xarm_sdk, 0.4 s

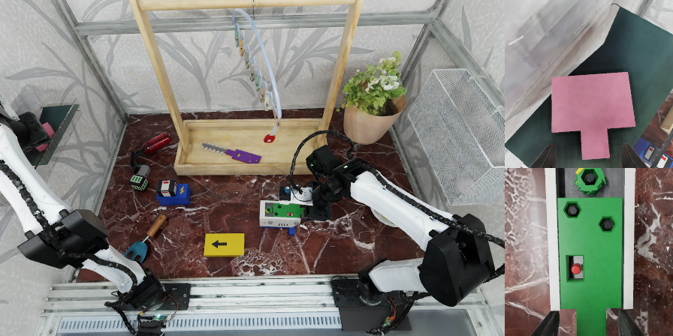R 206 -137 118, 5 34 -94, 100 -9 2, 45. L 289 538 370, 49 34 -80, 59 -81 2, 50. Camera -145 2 867, 56 1 -83, -2 -100 -3
right.set_servo_cartesian([205.9, -137.1, 117.9, 178.6, -20.2, 85.6])
right.set_gripper_position(415)
left.set_servo_cartesian([289.1, 537.9, 370.4, 178.6, -36.7, 36.7])
left.set_gripper_position(458)

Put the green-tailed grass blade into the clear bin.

right.set_servo_cartesian([207.0, -138.1, 114.9, 178.3, -19.8, 85.3])
right.set_gripper_position(401)
left.set_servo_cartesian([295.4, 538.6, 354.8, 177.9, -33.8, 37.1])
left.set_gripper_position(325)
